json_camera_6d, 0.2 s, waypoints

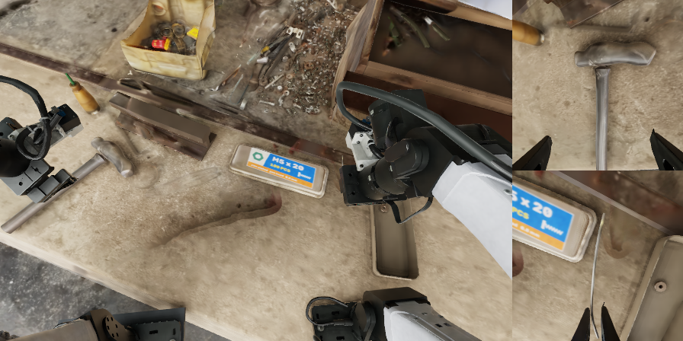R 186 43 513, -6 25 97, 100 -6 8, 9. L -381 -15 491, -5 4 100, 70 71 1, 91. Camera 562, 4 -46 -89
{"right": {"position": [0.186, 0.043, 0.513], "rotation": [-0.079, -0.967, 0.243, 0.995, -0.061, 0.078], "gripper": 0.009}, "left": {"position": [-0.381, -0.015, 0.491], "rotation": [0.709, -0.702, 0.065, 0.703, 0.711, 0.011], "gripper": 0.091}}

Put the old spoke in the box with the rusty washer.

{"right": {"position": [0.246, 0.074, 0.493], "rotation": [0.022, -0.971, 0.239, 0.999, 0.030, 0.033], "gripper": 0.000}, "left": {"position": [-0.382, -0.022, 0.483], "rotation": [0.708, -0.705, 0.034, 0.704, 0.709, 0.034], "gripper": 0.092}}
